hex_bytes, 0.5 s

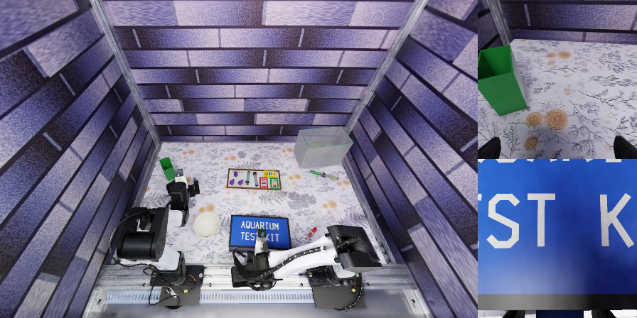R 83 838 203, 3 86 52, 100 0 -6, 54. L -263 785 523, -18 34 92, 98 4 17, 94. Camera 886, 0 76 65, 100 0 0

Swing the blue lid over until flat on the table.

7F78008197F58027F38F5800800800800800800000
